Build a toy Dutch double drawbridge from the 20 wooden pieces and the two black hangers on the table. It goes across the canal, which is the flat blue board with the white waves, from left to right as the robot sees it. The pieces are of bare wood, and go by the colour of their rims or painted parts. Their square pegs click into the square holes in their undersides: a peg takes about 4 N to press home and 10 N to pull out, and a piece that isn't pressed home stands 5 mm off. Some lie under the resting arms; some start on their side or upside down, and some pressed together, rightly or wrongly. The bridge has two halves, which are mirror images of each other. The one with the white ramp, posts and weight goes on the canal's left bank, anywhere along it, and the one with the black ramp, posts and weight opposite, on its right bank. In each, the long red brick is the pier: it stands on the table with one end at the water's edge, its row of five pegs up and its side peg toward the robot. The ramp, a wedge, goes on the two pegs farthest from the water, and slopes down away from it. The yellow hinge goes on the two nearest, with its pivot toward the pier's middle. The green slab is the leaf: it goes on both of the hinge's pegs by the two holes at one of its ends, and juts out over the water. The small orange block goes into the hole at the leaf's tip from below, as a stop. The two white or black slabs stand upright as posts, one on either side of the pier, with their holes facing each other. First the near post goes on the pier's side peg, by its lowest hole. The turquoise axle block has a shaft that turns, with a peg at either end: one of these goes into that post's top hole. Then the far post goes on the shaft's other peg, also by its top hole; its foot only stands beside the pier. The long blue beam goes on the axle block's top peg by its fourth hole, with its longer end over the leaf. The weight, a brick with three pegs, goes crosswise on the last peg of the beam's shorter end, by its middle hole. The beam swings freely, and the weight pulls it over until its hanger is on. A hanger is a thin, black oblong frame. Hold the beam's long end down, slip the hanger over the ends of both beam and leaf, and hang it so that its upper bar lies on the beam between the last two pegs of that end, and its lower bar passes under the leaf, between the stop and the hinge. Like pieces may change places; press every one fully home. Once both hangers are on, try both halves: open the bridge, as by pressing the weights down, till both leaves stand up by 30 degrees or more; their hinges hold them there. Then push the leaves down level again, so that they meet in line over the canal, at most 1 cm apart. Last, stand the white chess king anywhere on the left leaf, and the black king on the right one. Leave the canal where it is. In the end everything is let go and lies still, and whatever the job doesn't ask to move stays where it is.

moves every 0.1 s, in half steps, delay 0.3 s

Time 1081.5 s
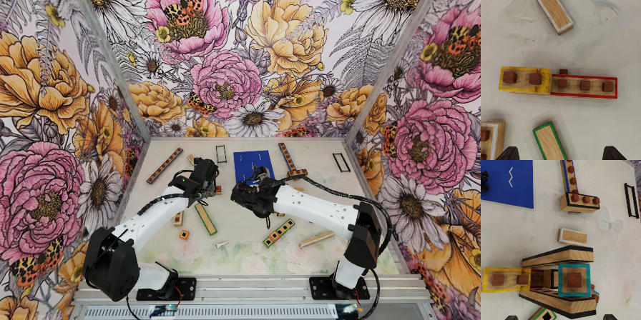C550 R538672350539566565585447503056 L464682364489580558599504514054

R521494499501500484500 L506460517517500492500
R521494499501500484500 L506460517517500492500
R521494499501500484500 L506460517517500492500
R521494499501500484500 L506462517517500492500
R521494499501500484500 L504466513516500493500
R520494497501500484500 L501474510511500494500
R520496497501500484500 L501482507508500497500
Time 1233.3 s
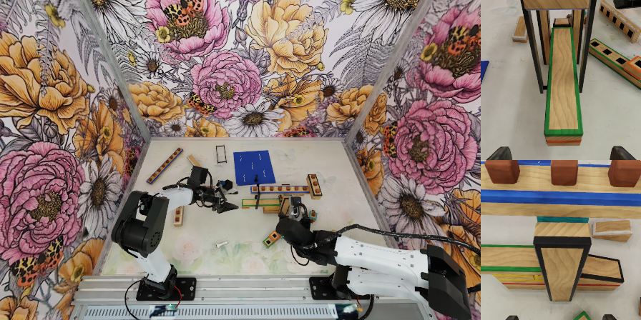C550 R550688340497551586600499504055 L501694356591540503503501400064

R489526523500492500500
R486522520499492501500
R486522517499492501500
R486516511497490500500
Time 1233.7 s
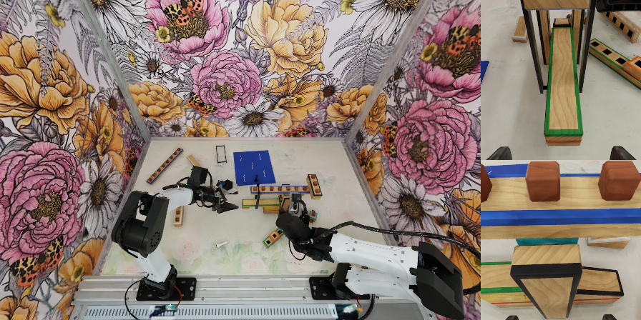C550 R551691346500549587600500500055 L501694356591540503503501400064

R487518510497490500500
R490520510496492499500
R491524511496492499500
R491522508496492499500
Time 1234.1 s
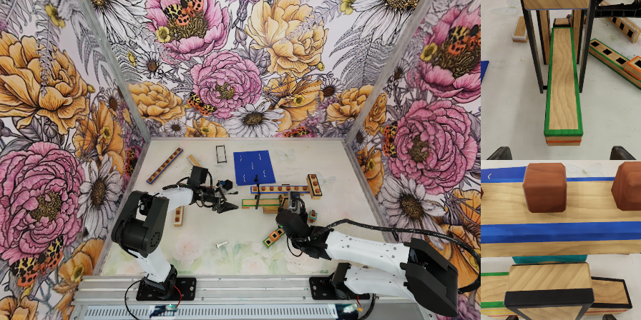C550 R550692348500548588600500500055 L501694356591540503503501400064

R490518504494492500500
R489514500496492501500
R492514497494492500500
R492512497496492499500
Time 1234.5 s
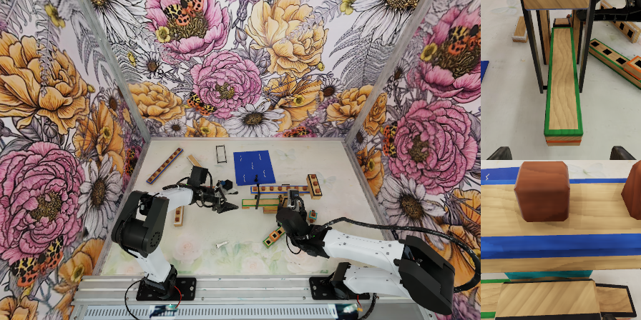C550 R550693350500548588600500500055 L501694356591540503503501400064

R492514497496492499500
R492512497496492499500
R493514496496492499500
R493514496496492499500
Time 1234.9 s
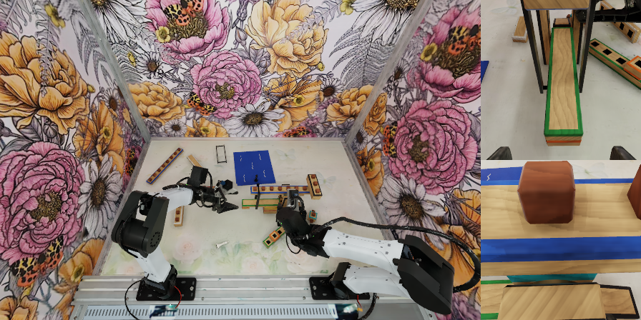C550 R550693351499548588600500500055 L501694356591540503503501400064

R494514497496494499500
R493514496496494499500
R494514497496494499500
R494514497496494499500
R493514496496494499500
R494514497496494499500
R494514497496494499500
R493514496496494499500
R493514496496494499500
R494514497496494499500
R494514497496494499500
R496514496496494499500
R496514496496494499500
R494514494496494499500
R496514496496494499500
R496514496496494499500
R496514496496494499500
R493518496493492499500
R492522494493490499500
R492520494493490499500
R494518494493492499500
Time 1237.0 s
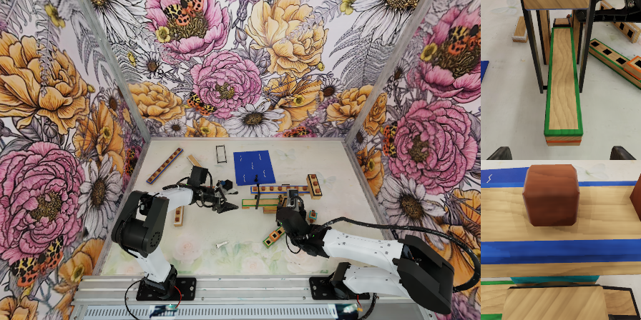C550 R550693351499548588600500501055 L501694356591540503503501400064

R494514497496494499500
R494512497496494499500
R496512496496494499500
R496510496496494499500
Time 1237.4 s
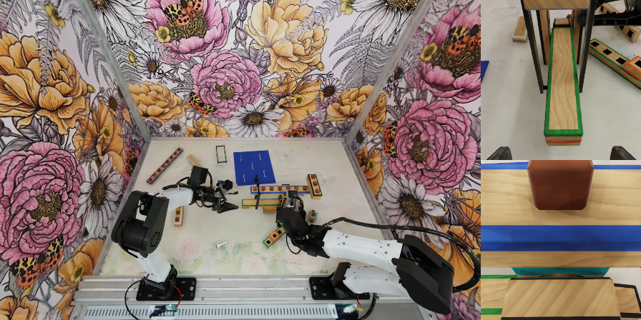C550 R549694350497550587600500503055 L501694356591540503503501400064

R497510497496496499500
R497510497
R497510497
R497510497
R497510497
R497510497
R497508497
R500506497
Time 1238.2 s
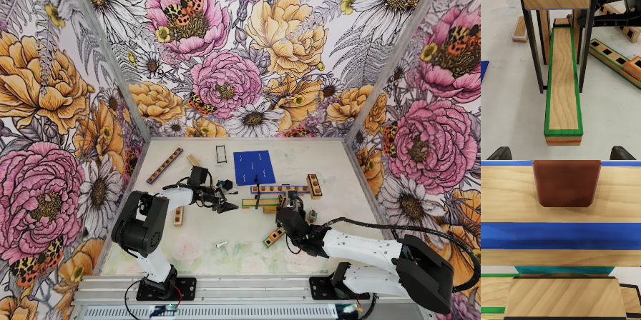C550 R549695350496550586600500504055 L501694356591540503503501400064

R500504497
hold
hold
hold
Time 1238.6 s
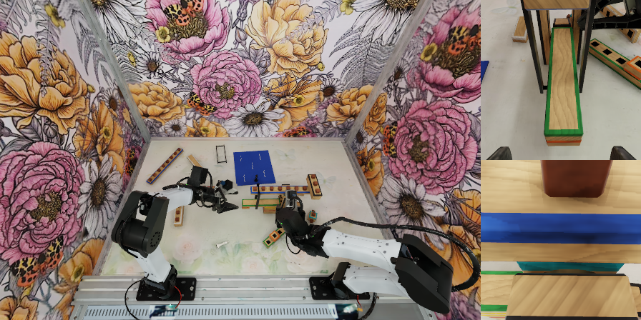C550 R549695350496551586600500505055 L501694356591540503503501400064

hold
R501502499500498500460
R500502500500498500460
R500500500500498500465
R497500500500498500470
R497500500500498500470
R497500500500498500470
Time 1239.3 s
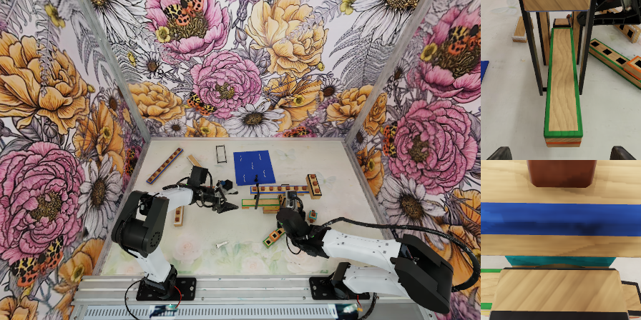C550 R549696350497551586600499504031 L501694356591540503503501400064

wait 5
R493466507506500506490 L469504500
R487432513510502510490 L438506503500502503500
R489384523516504516490 L418524505493490513500
R489340534523506520490 L419538501484480521500
R497318554525508523490 L452554500476462527500
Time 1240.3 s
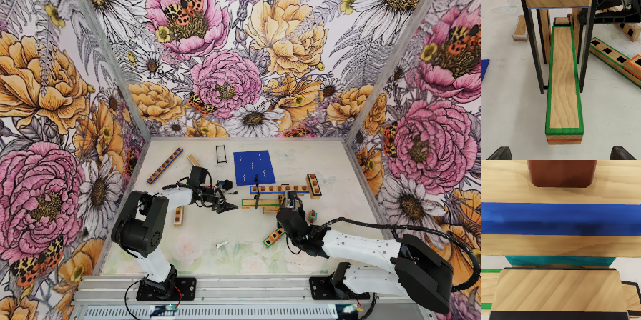C550 R549696350496552586600499505031 L497695357591541504504501400064

R505320568527510521490 L473566510472444534500
R518348581521508516490 L491548525476426527500
R521374586518502510490 L500520551486414517500
R521396595518500507490 L500488568496408501500
